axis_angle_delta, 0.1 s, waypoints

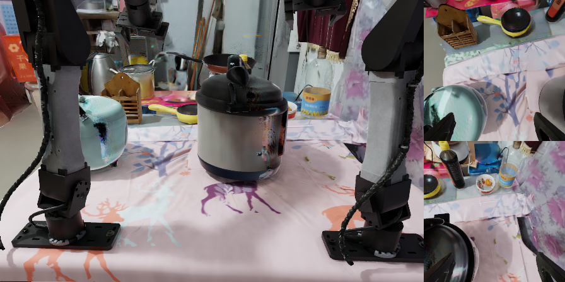R 361 -218 397, 71 -16 -69, -11 -99 11, 93. L 385 219 337, 60 7 -80, -5 -99 -12, 88. Camera -467 -2 437, 91 4 -41, 4 -100 1

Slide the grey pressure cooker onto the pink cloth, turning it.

right position: -1.8 -2.9 0.5; rotation: 0.62 0.52 0.59 3.9; gripper: 9.3
left position: 1.6 -3.6 1.1; rotation: -0.11 -0.98 0.19 5.6; gripper: 8.7
